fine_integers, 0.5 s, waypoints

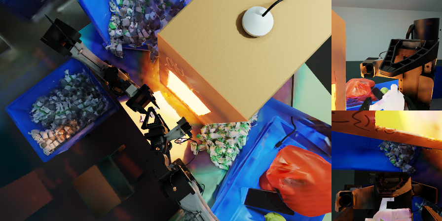R 70 11 320, 43 85 -29, 5 -34 -94, 79. L 72 23 318, 14 -86 49, -99 -16 0, 36. Camera 79 -42 974, 4 6 -100, 80 -60 0
7017,1145,32014,-18747,2516,-4586,7875,7211,2272,31781,9087,-7718,15546,3565

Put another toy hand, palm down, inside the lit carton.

6949,1261,31910,-18787,2508,-4595,7357,7214,2271,31781,9104,-7737,15547,2998
